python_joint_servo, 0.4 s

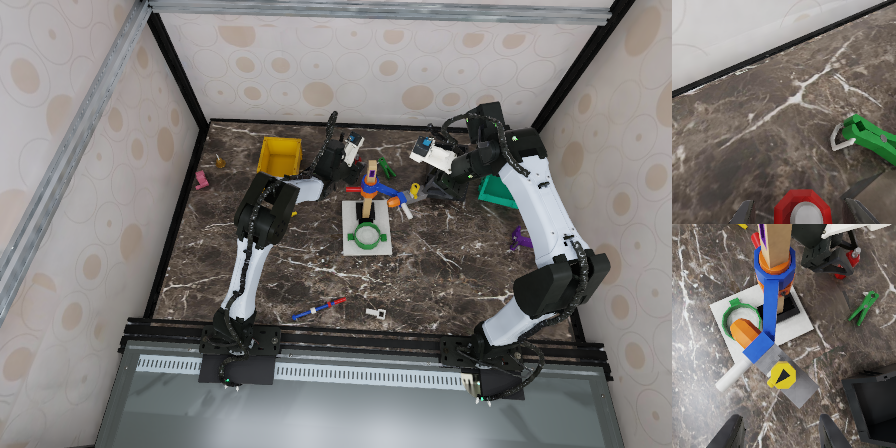R joints 16 95 102 -75 -25 -50, 337 -143 270, 22 49 -84, 93 -36 4, 43. L joints -26 133 85 18 9 5, 551 25 59, 71 -49 -50, -57 -82 1, 50. Camera -156 48 978, 46 3 -89, 5 -100 0
right.servo_j([0.275, 1.662, 1.783, -1.304, -0.428, -0.875])
right.gripper.move(0.043)
left.servo_j([-0.449, 2.328, 1.488, 0.312, 0.157, 0.085])
left.gripper.move(0.050)

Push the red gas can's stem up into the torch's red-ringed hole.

left.servo_j([-0.450, 2.329, 1.487, 0.308, 0.157, 0.086])
left.gripper.move(0.047)
